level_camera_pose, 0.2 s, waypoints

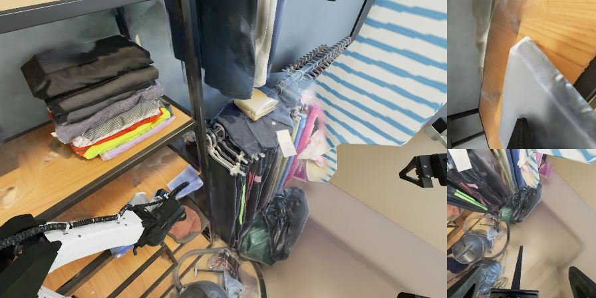R 484 412 283, -3 89 46, 100 2 5, 94. L -295 662 289, -62 58 53, 61 78 -14, 0. Camera 727, 0 75 66, 100 0 0
R621603321497589546600502505094 L426666322438558553561578486000

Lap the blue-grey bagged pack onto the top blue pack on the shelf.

L434669327443562553567573486000
